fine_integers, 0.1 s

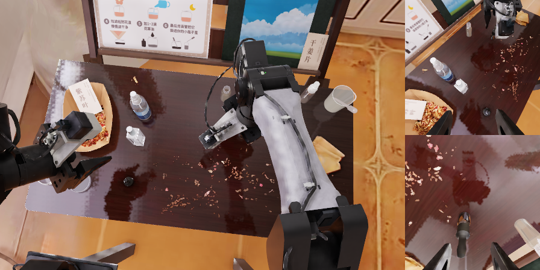R 392 -120 70, 4 2 -100, 76 65 4, 49. L 270 154 203, 45 -57 -69, -77 -64 2, 53. Camera 179 -53 760, 24 3 -97, 14 -99 0
39221,-12021,6964,13108,28274,479,4924,26964,15401,20322,23574,-10946,10049,5271

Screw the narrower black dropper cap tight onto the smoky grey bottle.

38807,-12619,4460,13196,28513,145,4902,26858,15310,20691,23481,-10984,10172,5310
